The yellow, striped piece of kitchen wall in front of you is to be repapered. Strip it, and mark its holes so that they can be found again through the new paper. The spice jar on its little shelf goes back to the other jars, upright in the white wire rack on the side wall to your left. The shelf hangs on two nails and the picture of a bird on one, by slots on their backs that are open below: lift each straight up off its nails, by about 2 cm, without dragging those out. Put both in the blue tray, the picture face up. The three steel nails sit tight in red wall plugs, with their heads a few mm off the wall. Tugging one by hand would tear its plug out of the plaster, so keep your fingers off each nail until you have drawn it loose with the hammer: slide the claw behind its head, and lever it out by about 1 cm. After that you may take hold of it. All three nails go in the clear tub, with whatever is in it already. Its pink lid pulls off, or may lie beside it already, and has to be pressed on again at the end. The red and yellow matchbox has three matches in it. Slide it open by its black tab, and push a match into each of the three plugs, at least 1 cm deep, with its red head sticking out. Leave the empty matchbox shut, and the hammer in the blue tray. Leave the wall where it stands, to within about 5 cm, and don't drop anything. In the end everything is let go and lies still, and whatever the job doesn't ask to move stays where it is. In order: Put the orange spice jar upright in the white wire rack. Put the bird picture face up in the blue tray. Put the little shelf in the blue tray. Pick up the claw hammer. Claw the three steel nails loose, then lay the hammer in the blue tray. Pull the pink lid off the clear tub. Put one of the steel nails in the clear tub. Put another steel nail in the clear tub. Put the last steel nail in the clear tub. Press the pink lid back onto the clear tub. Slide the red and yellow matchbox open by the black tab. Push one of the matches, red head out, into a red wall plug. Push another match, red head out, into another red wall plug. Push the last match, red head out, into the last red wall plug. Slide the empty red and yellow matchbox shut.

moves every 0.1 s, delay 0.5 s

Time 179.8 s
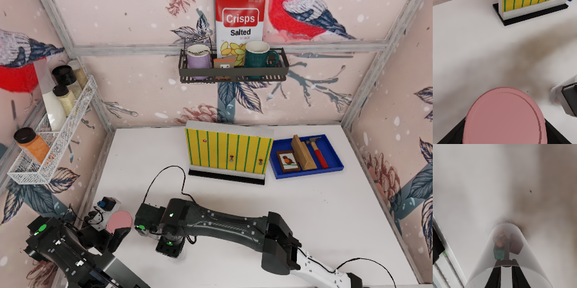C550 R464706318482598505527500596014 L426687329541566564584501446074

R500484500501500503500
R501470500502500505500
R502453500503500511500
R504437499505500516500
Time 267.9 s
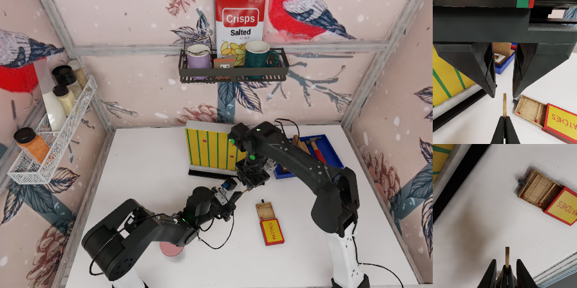C550 R526689361493600495558500418023 L521692357577527557559501419003

R529477487503499496500 L503486502504500495498
R541486468501499496500 L502486502504500495498
R550497450499499496500 L491480511503491493498
R547496451 L479475520502482492498
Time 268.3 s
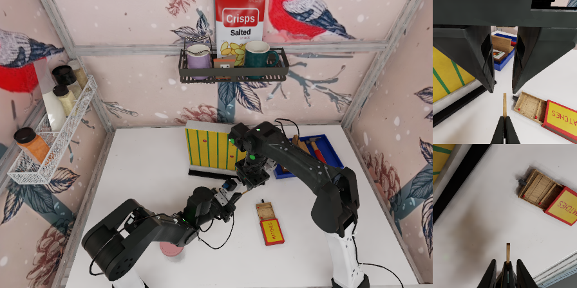C550 R526689362493600495558500418024 L520693357577529557559501419003

R536506469504508503500 L465467530501471490498
R528519484504516504500 L455460537500463488498
R516536507503528505487 L447458542500458486498
R507546520502535506487 L444461544499456486498
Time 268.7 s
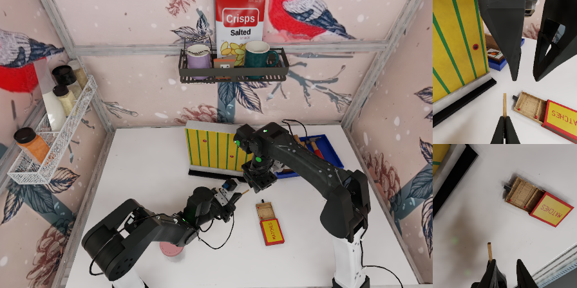C550 R534687355498600494557496418024 L520693357577529557559501420003

R499553525503533506493 L444461546499455486498
R495560524502528506500 L445458547500455486498
R493558516501518505500 L456461545502463487498
R493550512502510505500 L465468541503471488498
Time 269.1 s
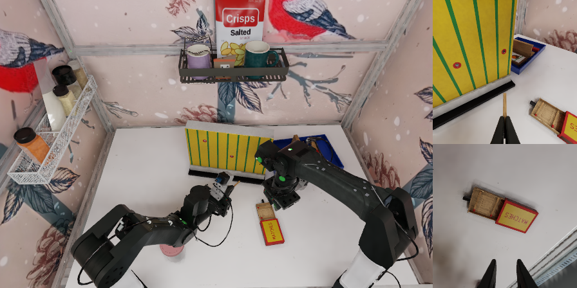C550 R548690343499600495549496413021 L512688363562528574577499436003

R492528509503505505500 L479478537503481490498
R493512507502503505500 L490488535502488492498
R494503505501501504500 L496491525502493493498
R497502501 L499488515503496493498
